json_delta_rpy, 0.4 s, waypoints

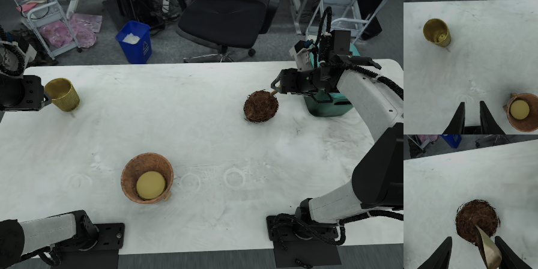R 396 -282 166, 50 35 -79, 12 -93 -34, 56. L 274 343 295, 45 -3 -89, -3 -100 2, 19. Camera -59 -8 728, 46 -3 -89, -4 -100 1

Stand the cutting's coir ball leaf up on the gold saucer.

{"right": {"position": {"x": 9.8, "y": 3.8, "z": -22.8}, "rotation": {"roll": -0.5, "pitch": 2.0, "yaw": -1.4}, "grip": 0.59}, "left": {"position": {"x": -0.2, "y": -0.1, "z": -0.1}, "grip": 0.22}}
